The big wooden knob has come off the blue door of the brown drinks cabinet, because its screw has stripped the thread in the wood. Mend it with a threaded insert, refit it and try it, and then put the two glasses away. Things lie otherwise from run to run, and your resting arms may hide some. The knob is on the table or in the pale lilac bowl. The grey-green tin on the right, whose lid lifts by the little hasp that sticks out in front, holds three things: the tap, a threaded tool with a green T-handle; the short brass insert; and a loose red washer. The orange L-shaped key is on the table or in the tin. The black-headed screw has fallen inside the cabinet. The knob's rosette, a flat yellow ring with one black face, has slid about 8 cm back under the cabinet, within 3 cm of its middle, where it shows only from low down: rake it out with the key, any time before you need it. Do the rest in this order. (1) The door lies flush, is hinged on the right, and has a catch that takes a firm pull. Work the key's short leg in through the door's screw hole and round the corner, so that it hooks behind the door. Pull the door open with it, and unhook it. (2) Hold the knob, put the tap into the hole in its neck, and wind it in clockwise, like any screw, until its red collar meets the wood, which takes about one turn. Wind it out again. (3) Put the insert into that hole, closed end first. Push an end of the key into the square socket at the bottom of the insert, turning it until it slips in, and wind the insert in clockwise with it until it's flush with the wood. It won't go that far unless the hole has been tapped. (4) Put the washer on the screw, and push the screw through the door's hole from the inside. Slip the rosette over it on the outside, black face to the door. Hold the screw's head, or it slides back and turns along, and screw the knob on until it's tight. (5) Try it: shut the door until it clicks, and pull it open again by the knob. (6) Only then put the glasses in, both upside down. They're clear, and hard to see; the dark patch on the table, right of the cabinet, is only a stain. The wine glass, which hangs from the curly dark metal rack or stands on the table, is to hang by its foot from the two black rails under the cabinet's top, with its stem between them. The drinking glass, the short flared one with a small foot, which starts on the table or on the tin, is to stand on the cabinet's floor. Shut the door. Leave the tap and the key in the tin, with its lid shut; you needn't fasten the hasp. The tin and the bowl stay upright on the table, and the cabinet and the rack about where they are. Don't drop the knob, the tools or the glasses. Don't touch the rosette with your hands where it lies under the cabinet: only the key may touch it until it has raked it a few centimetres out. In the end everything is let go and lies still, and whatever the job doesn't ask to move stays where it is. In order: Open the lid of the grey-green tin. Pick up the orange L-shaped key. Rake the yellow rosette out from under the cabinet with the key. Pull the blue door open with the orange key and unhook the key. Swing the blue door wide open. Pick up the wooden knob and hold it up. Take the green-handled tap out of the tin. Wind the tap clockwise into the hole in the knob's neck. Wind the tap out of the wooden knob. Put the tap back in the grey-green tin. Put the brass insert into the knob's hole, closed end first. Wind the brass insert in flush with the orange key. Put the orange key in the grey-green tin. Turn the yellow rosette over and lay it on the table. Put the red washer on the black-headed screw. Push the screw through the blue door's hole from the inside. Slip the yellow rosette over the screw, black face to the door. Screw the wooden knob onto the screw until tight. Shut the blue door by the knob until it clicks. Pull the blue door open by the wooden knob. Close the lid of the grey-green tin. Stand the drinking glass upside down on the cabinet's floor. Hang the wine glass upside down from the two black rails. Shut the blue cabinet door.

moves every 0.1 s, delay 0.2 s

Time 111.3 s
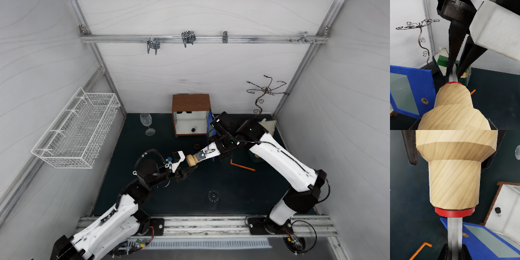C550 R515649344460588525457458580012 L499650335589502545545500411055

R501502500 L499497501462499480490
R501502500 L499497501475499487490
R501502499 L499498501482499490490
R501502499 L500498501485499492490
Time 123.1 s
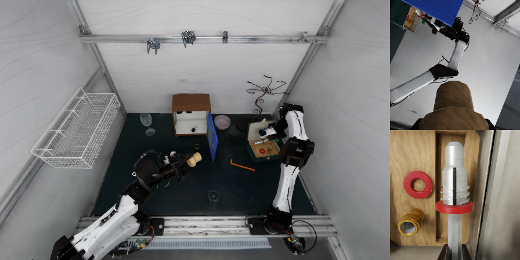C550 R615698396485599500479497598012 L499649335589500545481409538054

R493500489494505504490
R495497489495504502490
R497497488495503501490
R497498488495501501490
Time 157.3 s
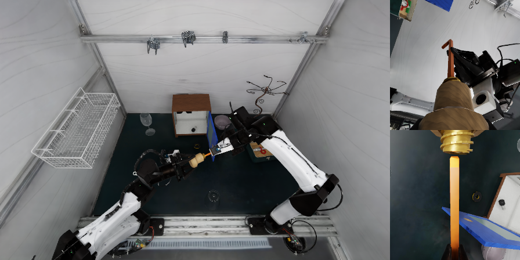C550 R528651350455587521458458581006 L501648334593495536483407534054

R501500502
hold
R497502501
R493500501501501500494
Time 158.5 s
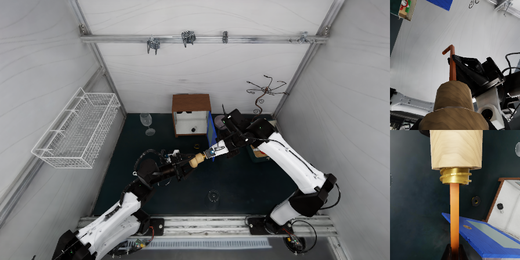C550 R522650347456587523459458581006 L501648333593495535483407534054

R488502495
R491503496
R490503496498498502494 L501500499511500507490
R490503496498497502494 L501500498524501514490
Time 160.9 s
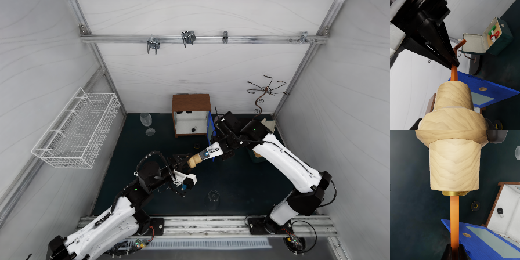C550 R517651345456587523459458581006 L498650336582507557510596473054

R501499498 L502489503548499522490
R501499498 L502492503535499516490
R501499498 L502493502522499509490
R501499498 L501493503513499504490
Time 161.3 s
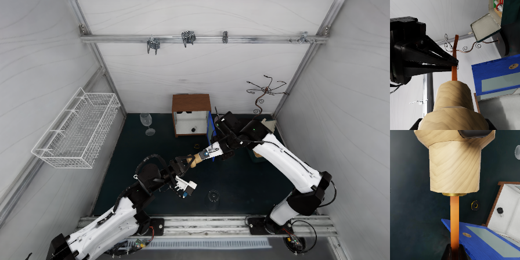C550 R517650345456587523460458581006 L498649336582499557483595526054

R502499499 L501495503500499497490
R504500500 L501496503491499492490
R504500500 L501496503490499492490
R504500500 L501496503492499493490
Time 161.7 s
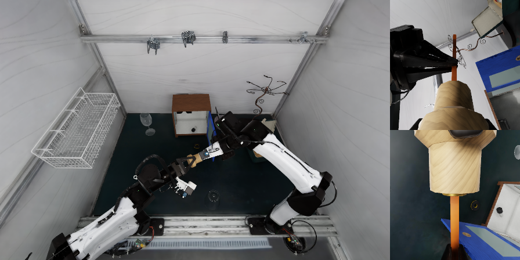C550 R517650345456587524460457581006 L499649336583498556478591536054

R508500502499499500494 L500496503495499495490
R512500504499498500494 L501496503497498497490
R513500505 L500496504498498497490
R513501507500500499494 L500497504498498498490
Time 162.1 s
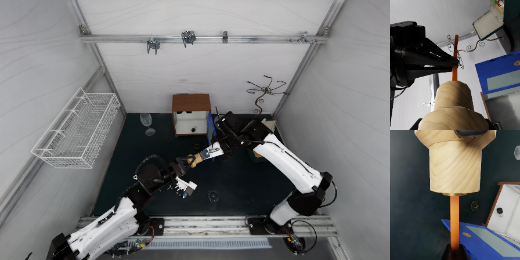C550 R517650345455587523459458581006 L499649336583498556482593531054

R512501507501502498494 L498498506498497498490
R512501507502503498494 L498498505499497499490
R511501507502503497494 L498499504
R511501507502503497494 L498498504
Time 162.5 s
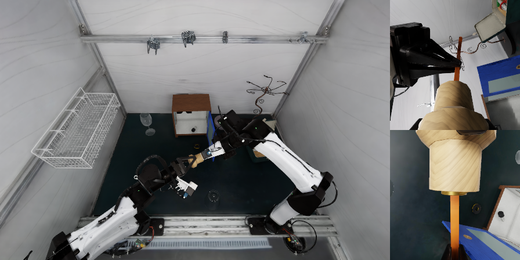C550 R518650345453586520458459581006 L500648336583497555484594529054

R511500507502503497494 L498498503
R511500506502503497494 L498498502
R511500505502502497494 L499499502
R510501505501502497494 L499499501
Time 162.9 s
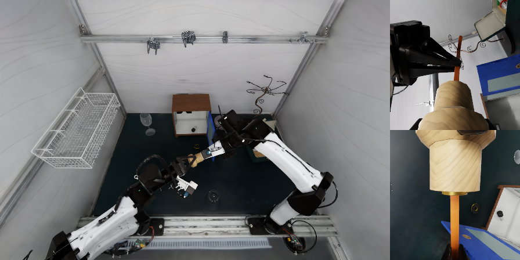C550 R518650346453586521458458581006 L500648336583497556484594528054

R509501503501502497494
R508501503501502497494
R507501501501502497494
R507501501501501497494
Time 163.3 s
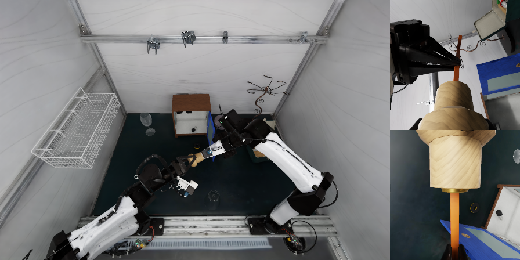C550 R519650346453586521458458580006 L500648336582497557484594528054

R506501501
R504502500
R501502500
R500502500
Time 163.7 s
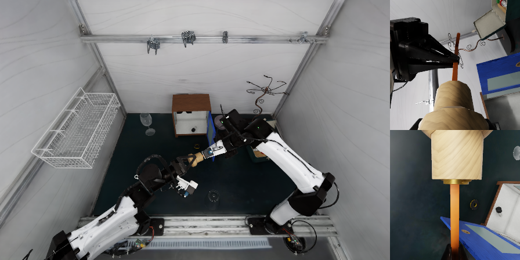C550 R520649347454586523459457580006 L499648337582497557483595528054

hold
hold
hold
R499502500
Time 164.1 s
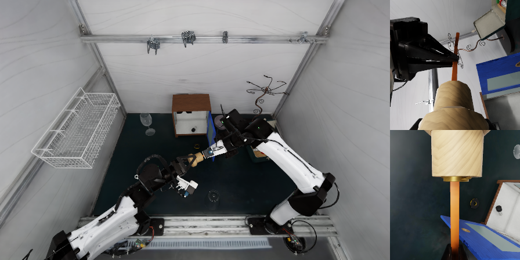C550 R521649347455586523459457580006 L499648337582497557483595528054

R499502500
R499502500
R499502500
R499502500
R499502500 L500503500487501494490
R499502500 L500506499474501489490
R499502500 L501510500457501481490
L502513500445501476490
L503513499436501471490
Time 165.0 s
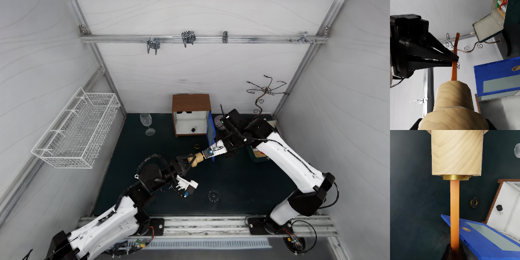C550 R521650347456587523459458581006 L500649337582500557489598517054

L503512497431501467490
L503511495429501466490
R498500500 L503510493428501465490
R498500500 L504506492428502465490
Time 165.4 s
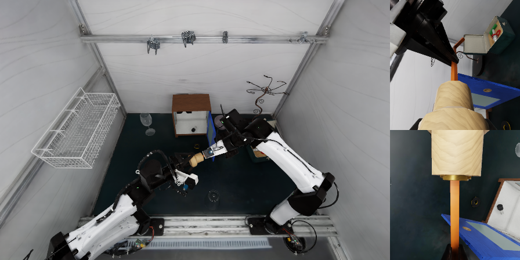C550 R521650347456587523458458581006 L500650337583508555515592464054

R498500499 L505503491429502464490
R498500499 L505502491429502465490
R498500500 L505503490429503465490
R498500500 L504502489429503465490
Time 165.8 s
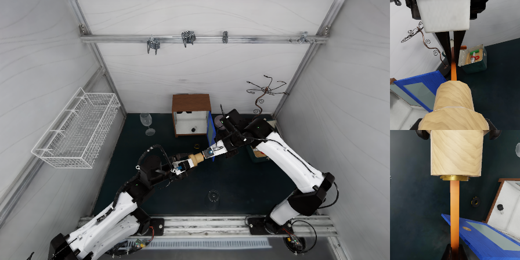C550 R521650347456587523458458581006 L500651336587514548539542418054

L504502489429503465490
L503499489430504465490
L502497490432503464490
L502496492437503466490
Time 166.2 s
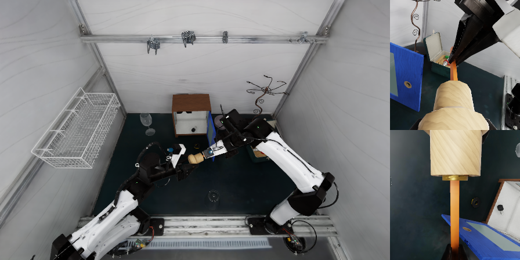C550 R521650347456587523458458581006 L501651335591514540542470414054

L501496495442502469490
L501498495455502477490
L501499495467502484490
R494500499500502501495 L501500496480502490490
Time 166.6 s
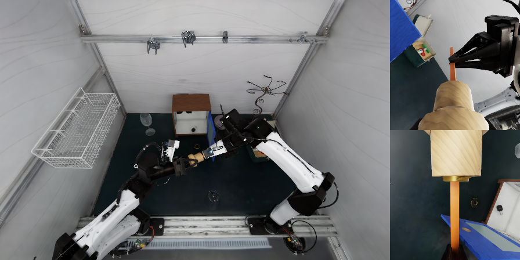C550 R521650347456587523458458581006 L501650334594507535525417450054

R488501498 L501500496489503494490
R487501496 L501501496495503496490
R487501495500500500494 L501501496497503497490
R488501495 L502501495499503498490
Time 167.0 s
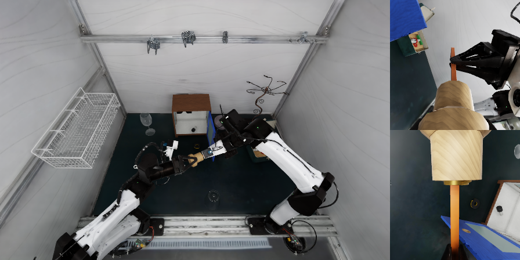C550 R520650347456587523459458581006 L501649334594506534517406469054

R489500495 L502500495500503498490
R491499497 L502499496501503499490
R494498498 L501499497
R494498498 L501499497
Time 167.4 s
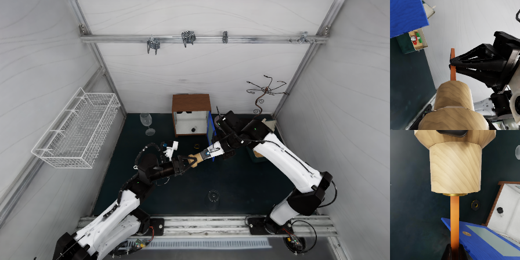C550 R518650346456587523459458581006 L501650334594506534516405472054

R494498498 L501499497
R493498499 L500496497514501506490
R492498499 L499493497527499513490
R491499499 L498494499543499522490
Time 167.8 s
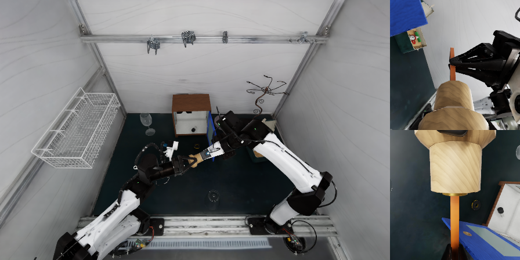C550 R518650346456587523459458581006 L501650334594505533515406471054

R493499499 L496493501554498528490
R494498499 L496492504562497532490
R494498499 L496491506568497535490
R495499499 L495492507571496536490
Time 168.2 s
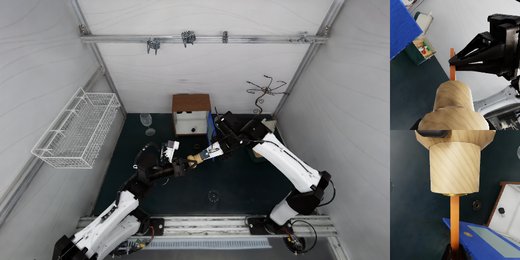C550 R518651345457588522458459581006 L500651334593510535530426440054

R495499500 L495493509572496537490
R495499499 L494492509572496537490
R496499499 L494491509571496538490
R497500499 L495490509570496538490
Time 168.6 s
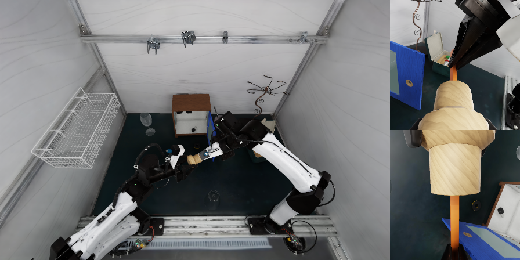C550 R517650345457587523459458581006 L499651335589514543545489411054

R498500498 L496490508569496538490
R498501498 L498491507569497537490
R498501497 L499492507568497537490
R499501497 L500492505564498534490
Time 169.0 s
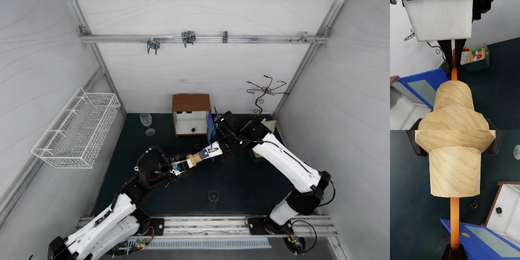C550 R517650346456587524460457581006 L499651336584513552536559427054

R498500497 L501492503559499531490
R498500497 L501493501545500523490
R498500497 L500495501532500516490
R498500497 L500495500520500510490
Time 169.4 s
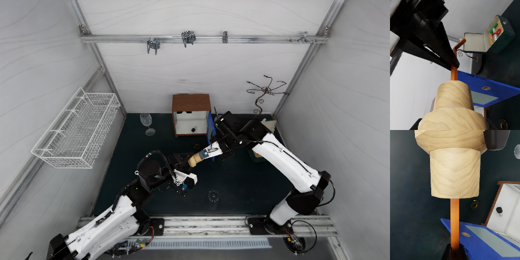C550 R517650346457587524460457581006 L499650337582507557510596474054

R499501497 L501496499514500507490
R501501497 L502497498503501501490
R503501498 L502498498494501497490
R503501497 L502498498494501496490
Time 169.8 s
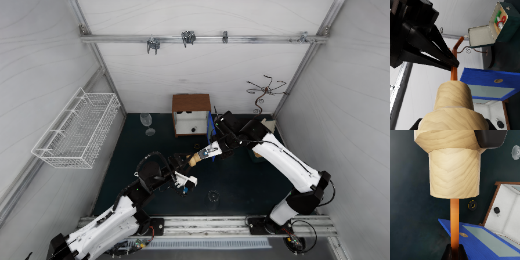C550 R516650346456586525459456580006 L498649338581504558503599489054

R503501497 L502498498495501497490
R506501498 L503498498497501498490
R509501499 L503498498
R512501501 L502497498
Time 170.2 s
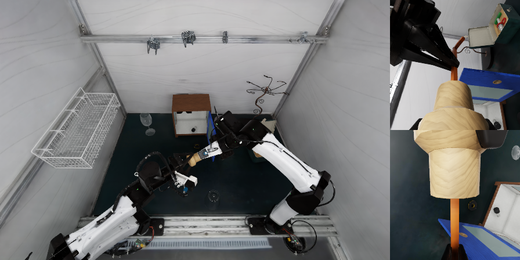C550 R516650346456586525459456580006 L498649338581504558505599486054

R514501503 L502497498
R513499503 L501496498
R513498503 L501496499
R513498503 L500496499
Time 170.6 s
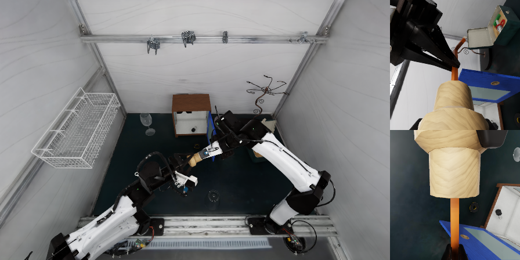C550 R517651346455586522459457581006 L499650337581505558506598484054

R513498503 L500496499
R513498503 L500496499
R513498503 L501497500
R512498503
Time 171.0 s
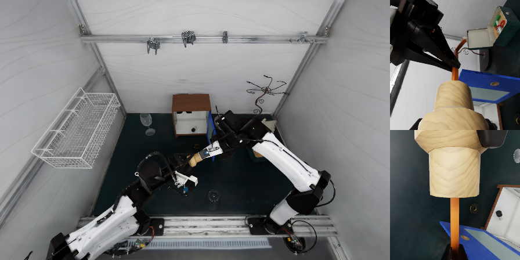C550 R517651346454586522458458581006 L499650337581505558506598483054

R512499502501502498495
R510499501502502497495
R509499501502502497495 L499502500
R508499502502502497495 L499502500
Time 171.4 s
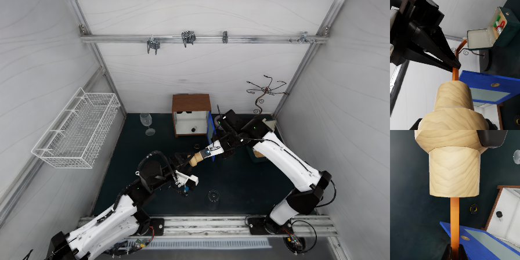C550 R517650347453586521459458581006 L499649337582505557506598483054

R508500503501502497495 L499502500
R507500502501502497495 L499503500
R506500501501502497495 L499503500
R506500501501502497495 L499503500
R506500502501502497495 L499503500
R506500502501502497495 L499503500
R505501502501501498495 L498503501
R505501502 L498504501
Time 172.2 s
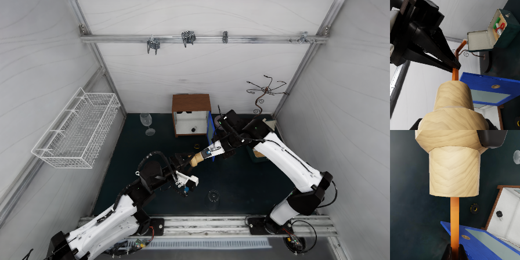C550 R518650346453586521459458581006 L500649337582504557506598483054

R504502502 L498504501
R504502502 L498504501
R504502501 L498504501
R504502501 L498504501
R504502502 L498504501
R504502502 L498504501
R504502502 L498504501
R504502502 L498504501
R504502502 L498504501
R507502502501503497495 L498504501496499500490
R510503502502505495495 L498504501493500498490
R511503504502505496495 L498504501491499497490
R512503506501505496495 L498505501491499497490
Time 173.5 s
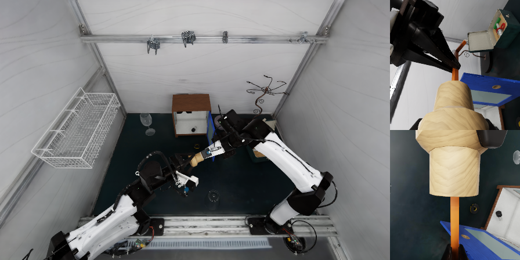C550 R518650346453586521458458580006 L500649337583504556506599484054

R511504507501505497495 L497504502492498497490
R511504507501505496495 L497504503493498498490
R511504507501505496495 L497504503493498499490
R510504507501505497495 L497505503494498499490
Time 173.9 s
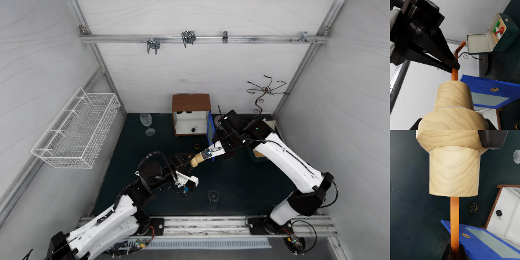C550 R518649345454586521458458580006 L500649336583504555508598481054

R510504507501505497495 L497504503494498499490
R510504508501505497495 L497504503494497499490
R510504508501505497495 L497504504494497499490
R510504508502505497495 L497504504494497499490
R510504508501505497495 L497504504495497499490
R510504508501505497495 L497504504495497499490
R510504508501505497495 L496504504495497499490
R510504508501505497495 L496504504495497499490
R510504508501505497495 L497504504495497499490
R510504508501505497495 L497504504495497499490
R510504508501505497495 L496504504495497499490
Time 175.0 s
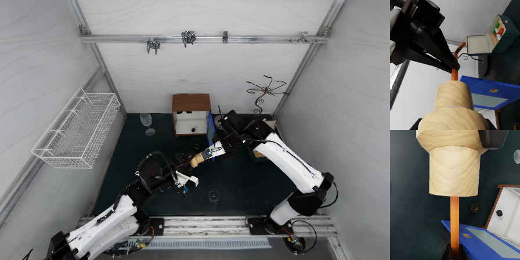C550 R518649345454586521458458580006 L500649336584504555508598480054

R510504508501505497495 L496504504495497499490
R510504508501505497495 L497504504495497500490
R506504506501505497495 L497504504495497500490
R502504504501505497495 L496504504495497499490
R502504504501505497495 L496505504491497498490
R502503505501505497495 L497505504487497496490
R502503505501505497495 L497504504485497494490
R502503506501504498495 L497503504485497494490
R498501505501503500495 L497500504487497494490
R493499505501502503494 L498496504489497493490
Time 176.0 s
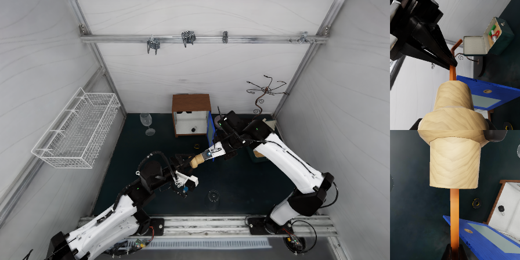C550 R520650345458588523458459581006 L500651336584507554509596473054

R491499504500502504494 L498495504492497494490
R491499504500501504494 L499494504494498495490
R495499505501500504494 L499494504495498496490
R499499507501500503494 L499494504496498497490
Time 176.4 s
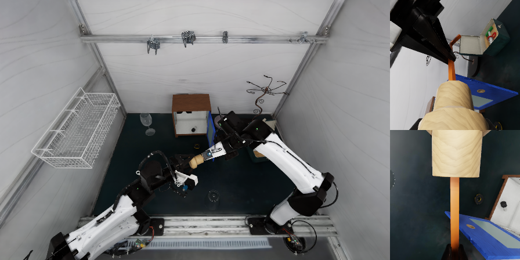C550 R521651345460589524459460582006 L500652336583509554512593466054

R500499506 L500494503496499497490
R500499505 L500494502497499497490
R498499503 L501497501
R497499501501498502494 L501498501
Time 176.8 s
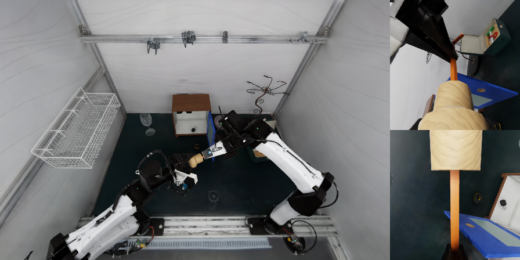C550 R522651347460588525461459582006 L499651337583509555514592464054

R496499501501498502494
R496499501501498502494 L501498500
R496499501501498502494 L501498499
R496499500501498502494 L501498499
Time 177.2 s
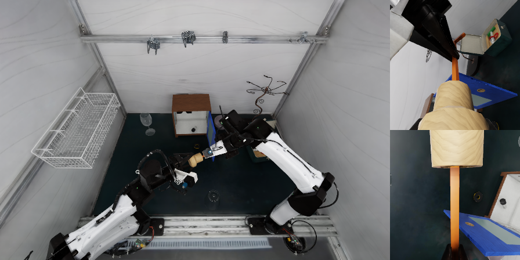C550 R522651347460588525461459583006 L499651337582509556516591462054

R496499500
R496499500
R497499500
R497499500
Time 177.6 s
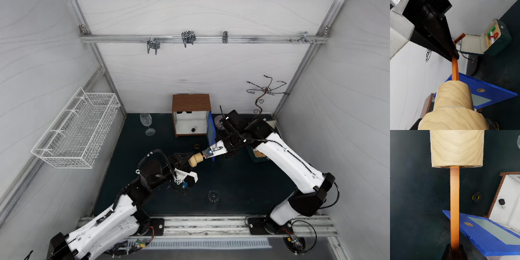C550 R522651348460588525461458582006 L499651337582509556516591462054

R498499500
R498499499
R498499499
R498499500
R498499499
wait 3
R503500500499498501494
R509501500
R515501504
R521502506500498499494
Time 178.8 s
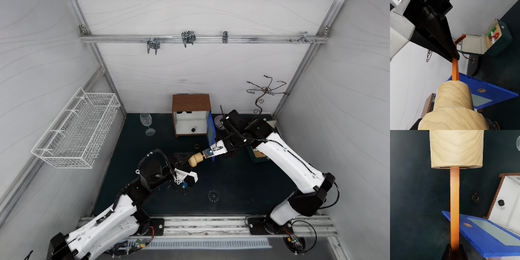C550 R522650348458587525461458582006 L499650337582508556516591462054

R524501512501501498494 L500502500
R526502517502504498494 L500503500
R532507519500516499494 L509517498483500500490
R539512519498526499494 L517531498468500498490
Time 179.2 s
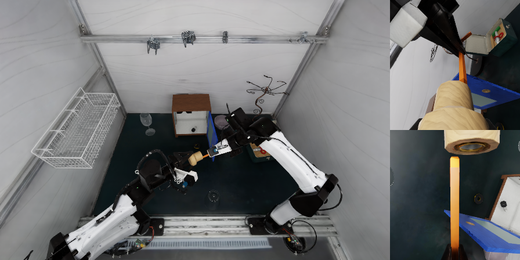C550 R527651349456587521459460582006 L499648338582506558518592465054

R553516516493543501494 L527540494449499497490
R562515516491557503494 L532551491436498497490
R566514518491566504494 L532552487429494499490
R565512519491570505494 L529551484427491501490
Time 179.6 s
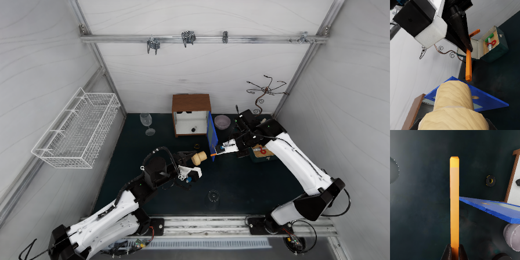C550 R539657350462590522480469593006 L505650338582516555522580444054

R560516525491572505494 L526547481428486503490
R558522529490573504494 L525545479429482505490
R557523531492574504494 L523547477431477509490
R557522532493574504494 L520548477432473512490
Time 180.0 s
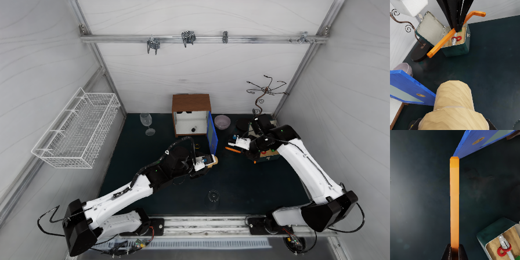C550 R557662351474593528541484590006 L518659337579546541529531410054

R557519535496575504494 L517548477435468515490
R557516539498575504494 L514548476437464518490
R558517540500575504494 L513548475441459520490
R559518540501576503494 L511548475444456523490
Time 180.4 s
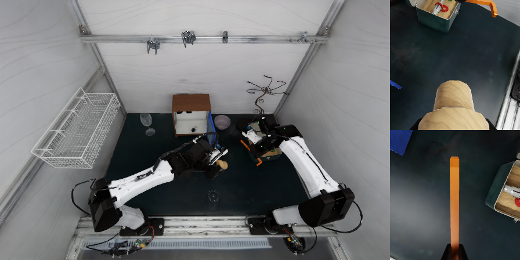C550 R573669357489595528589497545006 L530667334568569524550480416054

R559519540503576501494 L508549475449452525490
R559519540504576499494 L505549476452449527490
R560520539505576497494 L502550477457445528490
R562521538506577496494 L499551478460443530490
